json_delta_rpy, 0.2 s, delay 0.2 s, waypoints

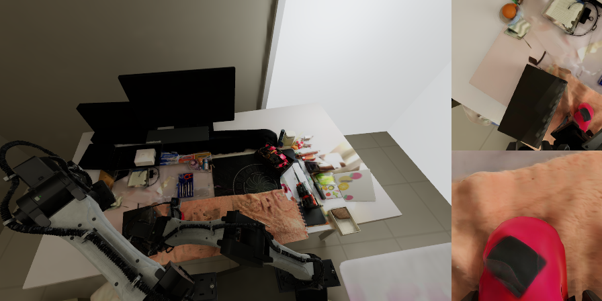R 211 250 19, 50 1 -87, -13 -99 -9, 71. L 198 401 299, 38 26 -89, 56 -83 -1, 17. Camera -49 63 804, 62 -4 -79, -9 -100 -2

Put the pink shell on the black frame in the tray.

{"right": {"rotation": {"roll": 0.7, "pitch": 0.3, "yaw": -0.1}, "grip": 0.48}, "left": {"position": {"x": -0.5, "y": 0.9, "z": 0.0}, "rotation": {"roll": 0.0, "pitch": 0.0, "yaw": -0.1}, "grip": 0.17}}
